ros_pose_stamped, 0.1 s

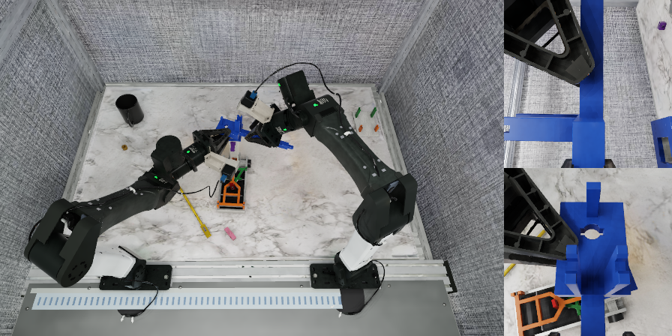R 340 -30 248, 19 71 -68, 95 -32 -7, 37. L 341 40 242, 66 -75 -5, -3 4 -100, 17. Camera -144 -15 923, 48 -2 -87, -1 -100 2
right_pose: {position: {x: 0.3405, y: -0.0299, z: 0.2481}, orientation: {x: -0.753, y: -0.523, z: -0.305, w: 0.259}}
right_gripper: {position: 0.0372}
left_pose: {position: {x: 0.3413, y: 0.0395, z: 0.2416}, orientation: {x: -0.255, y: 0.678, z: -0.645, w: 0.243}}
left_gripper: {position: 0.0170}

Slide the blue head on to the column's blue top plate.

right_pose: {position: {x: 0.3441, y: -0.0230, z: 0.2430}, orientation: {x: -0.752, y: -0.521, z: -0.310, w: 0.259}}
right_gripper: {position: 0.0361}
left_gripper: {position: 0.0000}
